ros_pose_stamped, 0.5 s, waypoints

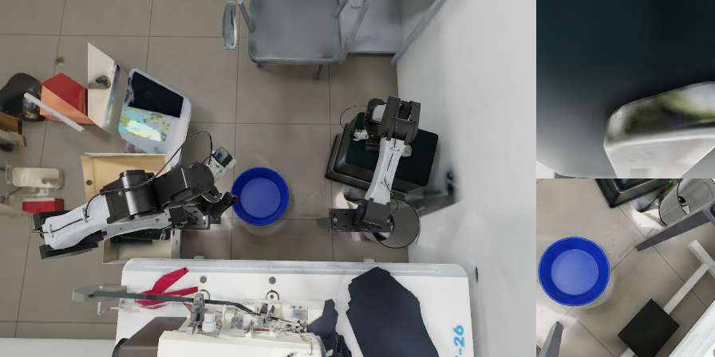R -69 -120 1004, -18 50 -85, 67 70 27, 87. L -352 494 472, 23 51 -83, -95 29 -8, 79. Camera 18 -6 1705, -16 0 -99, -2 100 0
right_pose: {position: {x: -0.0692, y: -0.1200, z: 1.0036}, orientation: {x: -0.327, y: -0.904, z: -0.211, w: 0.178}}
right_gripper: {position: 0.0871}
left_pose: {position: {x: -0.3518, y: 0.4935, z: 0.4721}, orientation: {x: -0.580, y: 0.761, z: 0.139, w: 0.255}}
left_gripper: {position: 0.0793}

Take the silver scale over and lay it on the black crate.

right_pose: {position: {x: -0.0693, y: -0.1201, z: 1.0037}, orientation: {x: -0.327, y: -0.904, z: -0.211, w: 0.178}}
right_gripper: {position: 0.0875}
left_pose: {position: {x: -0.3706, y: 0.4703, z: 0.5903}, orientation: {x: -0.580, y: 0.767, z: 0.152, w: 0.231}}
left_gripper: {position: 0.0802}
